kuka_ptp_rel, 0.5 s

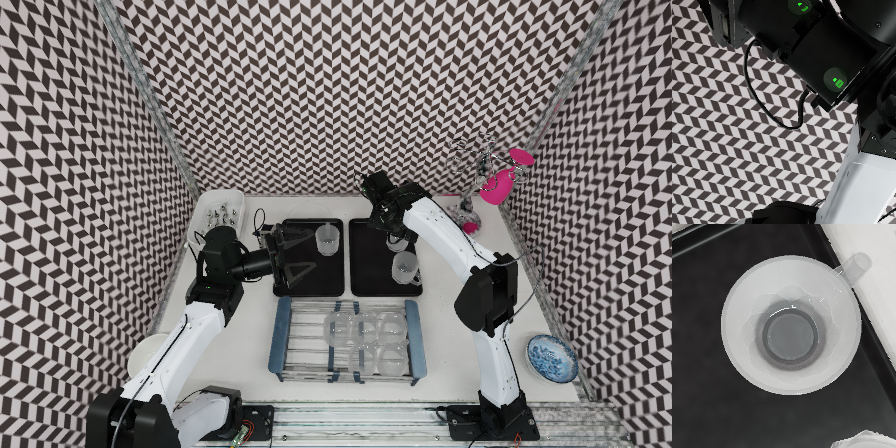R joints 31 124 123 -70 25 53, 451 -113 177, 46 -21 -86, -42 -91 -1, 91. L joints -9 65 44 12 61 -95, 288 116 301, 34 -94 -8, 25 1 97, 91. Camera -112 52 887, 63 0 -78, 0 -100 0

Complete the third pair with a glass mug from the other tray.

R: PTP_REL {A1 -2.54, A2 1.87, A3 -9.69, A4 13.74, A5 -0.96, A6 -2.56}
R: GRIP(91.4)
L: GRIP(91.4)
